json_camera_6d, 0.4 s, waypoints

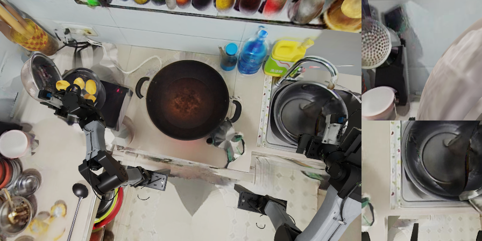R 448 64 690, 19 -31 93, 97 18 -14, 92. L -540 -73 818, -99 -10 7, 11 -97 22, 8. Camera 1042, -10 -20 -98
{"right": {"position": [0.448, 0.064, 0.690], "rotation": [0.126, -0.935, -0.331, 0.974, 0.181, -0.139], "gripper": 0.092}, "left": {"position": [-0.540, -0.073, 0.818], "rotation": [-0.048, -0.229, -0.972, 0.112, -0.968, 0.223], "gripper": 0.008}}

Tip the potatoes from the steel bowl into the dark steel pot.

{"right": {"position": [0.448, 0.064, 0.690], "rotation": [0.126, -0.935, -0.333, 0.974, 0.180, -0.139], "gripper": 0.092}, "left": {"position": [-0.514, -0.076, 0.820], "rotation": [0.128, -0.365, -0.922, 0.075, -0.924, 0.376], "gripper": 0.000}}
